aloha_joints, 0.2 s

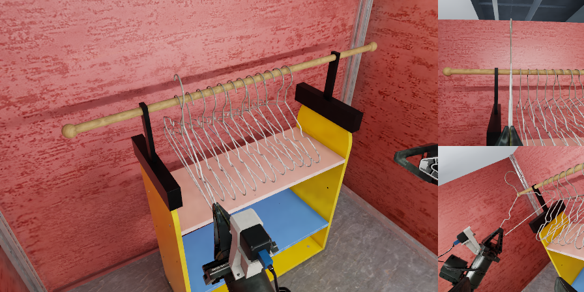R joints 27 70 114 -32 -28 35, 214 -102 629, 56 81 18, 77 -43 -47, 71. L joints -31 62 77 15 -24 12, 306 201 594, 89 -5 46, -7 -100 2, 2. Camera -2 351 952, 73 -37 -57, -47 -88 -3
[-0.539, 1.083, 1.347, 0.269, -0.421, 0.215, 0.02, 0.467, 1.215, 1.981, -0.558, -0.489, 0.606, 0.76]

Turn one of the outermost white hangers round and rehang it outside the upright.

[-0.414, 0.890, 1.384, -0.044, -0.151, 0.075, 0.00, 0.467, 1.215, 1.981, -0.558, -0.489, 0.606, 0.75]
